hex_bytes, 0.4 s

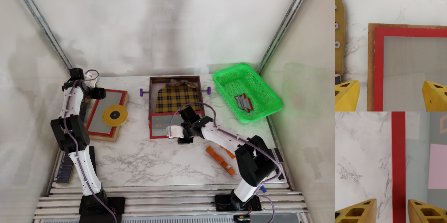R 47 908 406, -40 90 17, -5 -20 98, 31. L -400 867 652, 12 85 51, 99 -5 -14, 60. Camera 986, -1 85 52, 100 1 0

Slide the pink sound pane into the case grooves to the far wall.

7C37DB8578347EE805AAA80080080080080080059E
